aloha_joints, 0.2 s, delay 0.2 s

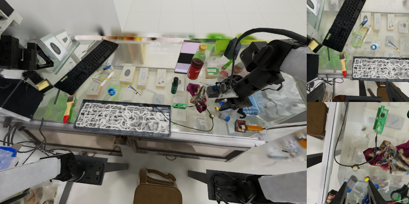R joints 5 99 76 -72 -19 -97, 283 -229 104, -11 32 -94, 98 20 -4, 31. L joints 14 77 99 -85 5 12, 269 361 308, 47 3 -88, 2 -100 -2, 92. Camera 50 -9 555, 45 8 -89, 10 -99 -4
[0.238, 1.337, 1.724, -1.482, 0.094, 0.204, 1.00, 0.087, 1.732, 1.322, -1.253, -0.328, -1.684, 0.34]

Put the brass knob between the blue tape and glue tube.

[0.238, 1.337, 1.724, -1.482, 0.094, 0.204, 1.00, 0.084, 1.722, 1.193, -1.135, -0.316, -1.765, 0.34]
